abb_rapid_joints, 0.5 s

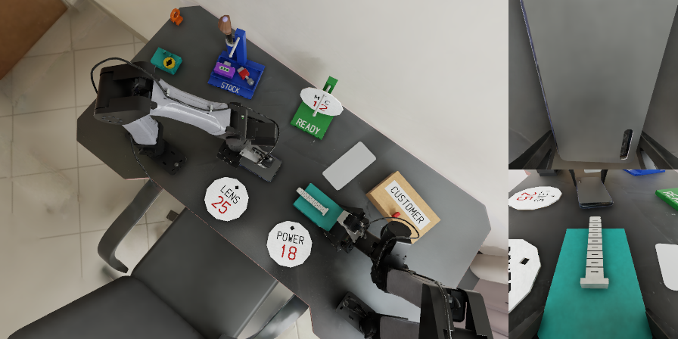R joints 31 99 13 42 -49 -37, 165 -148 17, 2 89 -45, 100 -2 0, 82. L joints -54 94 50 -46 0 28, 154 198 17, 0 1 -100, -99 -14 0, 76. Camera -6 7 952, 15 12 -98, 63 -78 0
T_ROB_R: MoveAbsJ [30.8,99.1,13.4,41.8,-49.0,-37.3], vmax, fine, tool0;
T_ROB_R: g_MoveTo 82.3;
T_ROB_L: MoveAbsJ [-53.8,93.7,50.2,-46.2,0.3,27.9], vmax, fine, tool0;
T_ROB_L: g_MoveTo 75.7;

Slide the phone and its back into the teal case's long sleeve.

T_ROB_R: MoveAbsJ [30.8,99.1,13.4,41.7,-49.1,-37.3], vmax, fine, tool0;
T_ROB_R: g_MoveTo 65.4;
T_ROB_L: MoveAbsJ [-57.6,101.9,66.9,-52.5,0.7,33.3], vmax, fine, tool0;
T_ROB_L: g_MoveTo 65.4;
